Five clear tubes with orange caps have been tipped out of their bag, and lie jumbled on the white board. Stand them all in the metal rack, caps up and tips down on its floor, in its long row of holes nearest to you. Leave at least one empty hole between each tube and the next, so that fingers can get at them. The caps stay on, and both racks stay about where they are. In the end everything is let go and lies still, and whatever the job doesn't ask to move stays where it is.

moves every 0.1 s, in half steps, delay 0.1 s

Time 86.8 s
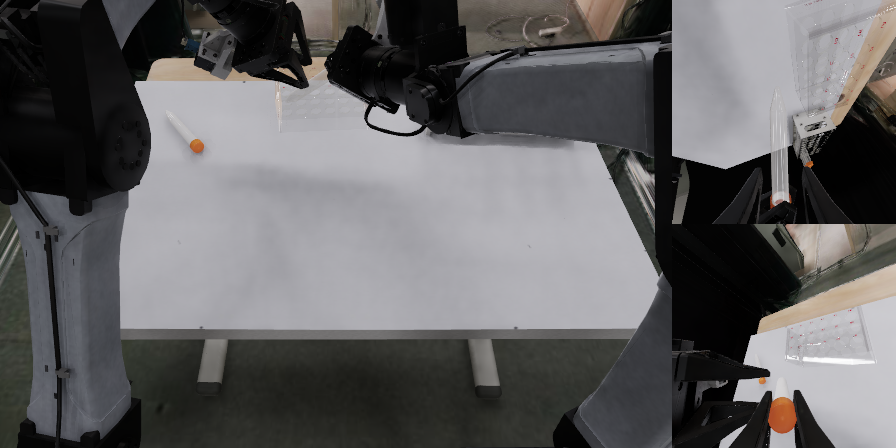C554 R505596385450543575576563514020 L493599385553583517513473595035

R563458516503506484490 L413464488522516539500
R572446516503510475490 L406494489518520546500
R580448513500512467490 L402516501519522549500
R590458511494512460490 L398526510520524551500
R599486510483510455490 L400530511519526553500
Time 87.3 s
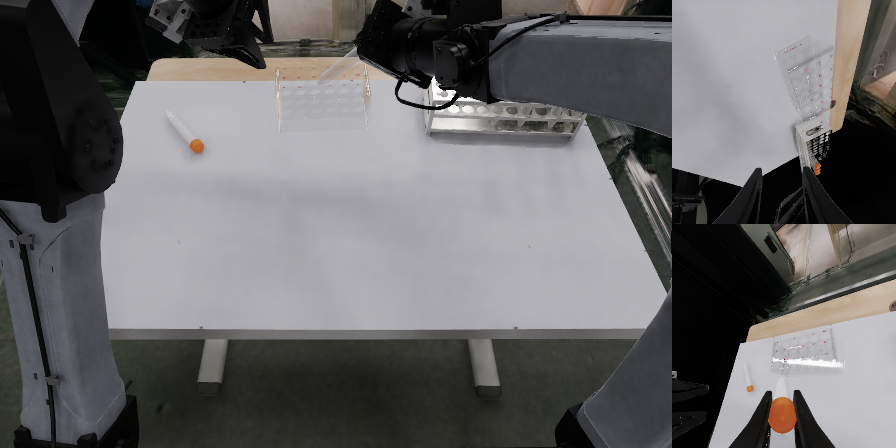C554 R515590390458547577583555512020 L480593383540589523528465589035

R602514508474508451490 L402530516519528553500
R604518504469506448490 L402530521518528552500
R603528501464504448490 L400530520517530554500
R604528495462502449490 L400532522514530555500
R605522492461502451490 L400530520512530556500
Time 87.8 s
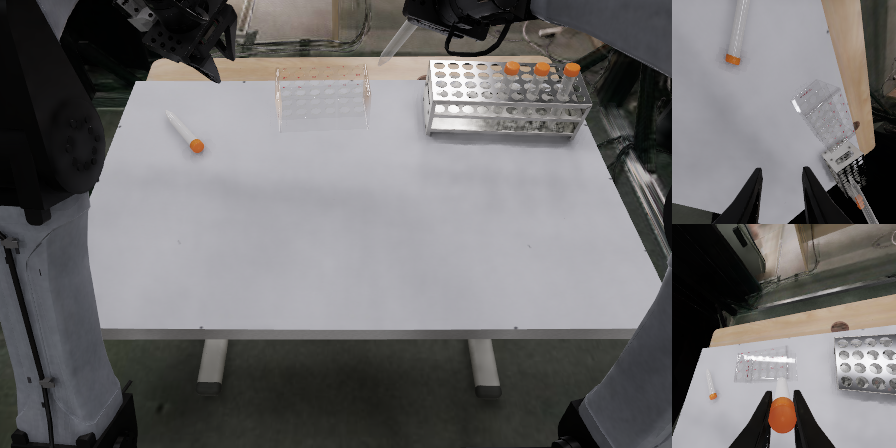C554 R533583397477563574595531503020 L464600383516595525553470579035

R605518492460500453490 L402536525510530555500
R604520491459498455490 L402546525505530555500
R591532489459498459490 L411560525500528553500
R577542485461496466490 L424564526496524547500
R559546481462496472490 L437568526492520540500
